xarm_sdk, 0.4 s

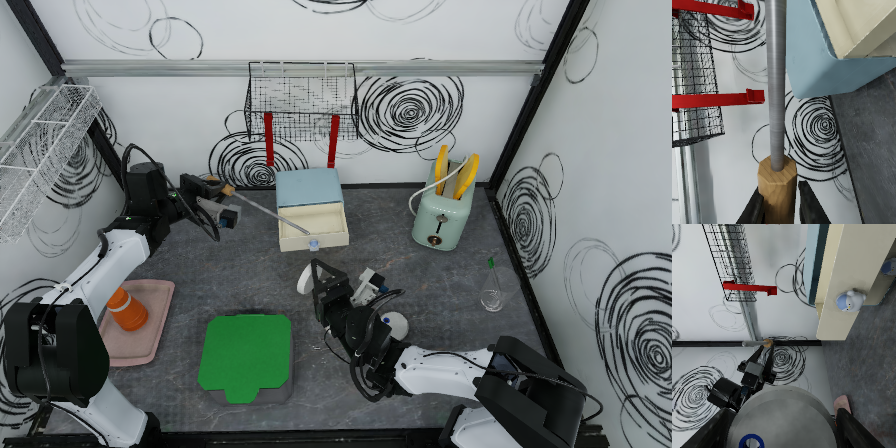R 288 -25 215, 88 48 0, -1 1 -100, 73. L 494 193 264, 76 -54 -35, -29 21 -94, 22. Camera -132 -48 895, 63 -2 -77, -2 -100 1
right.set_servo_cartesian([288.4, -25.3, 215.1, -89.9, 0.8, -61.3])
right.set_gripper_position(692)
left.set_servo_cartesian([493.6, 193.1, 263.8, -110.6, 0.1, -125.4])
left.set_gripper_position(209)

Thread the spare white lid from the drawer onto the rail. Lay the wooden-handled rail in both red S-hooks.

right.set_servo_cartesian([288.4, -24.5, 217.0, -89.5, 0.6, -61.3])
right.set_gripper_position(573)
left.set_servo_cartesian([492.7, 192.6, 266.9, -110.0, 0.2, -125.6])
left.set_gripper_position(0)
